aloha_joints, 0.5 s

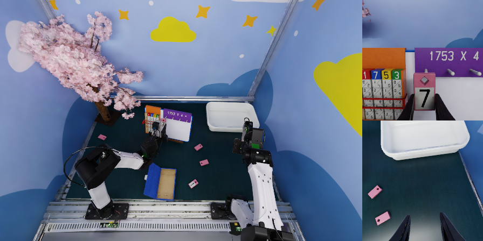R joints -10 55 55 -49 1 1, 266 -357 213, 65 -13 -75, -21 -98 -1, 38. L joints -43 104 42 62 -30 -1, 404 48 185, 97 -23 0, -23 -97 0, 27. Camera -135 -51 894, 63 -1 -78, 0 -100 1
[-0.743, 1.818, 0.726, 1.083, -0.518, -0.009, 0.28, -0.174, 0.952, 0.957, -0.858, 0.017, 0.014, 0.39]

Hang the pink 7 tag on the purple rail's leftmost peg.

[-0.744, 1.843, 0.723, 1.140, -0.510, 0.003, 0.00, -0.174, 0.952, 0.957, -0.858, 0.017, 0.014, 0.40]
